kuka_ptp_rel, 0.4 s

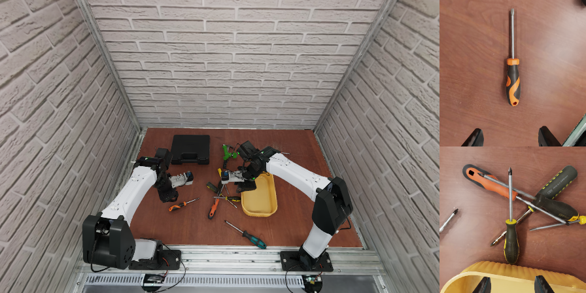R joints 38 101 85 -61 -19 -58, 263 -31 136, -6 39 -92, 99 13 -1, 39. L joints -8 77 63 -71 7 57, 225 252 133, 4 -13 -99, -91 -42 1, 44. Camera -123 53 891, 63 0 -77, 1 -100 1

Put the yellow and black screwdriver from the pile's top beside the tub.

R: PTP_REL {A1 2.36, A2 1.85, A3 -2.87, A4 5.73, A5 0.58, A6 2.46}
R: GRIP(37.7)
L: GRIP(43.8)
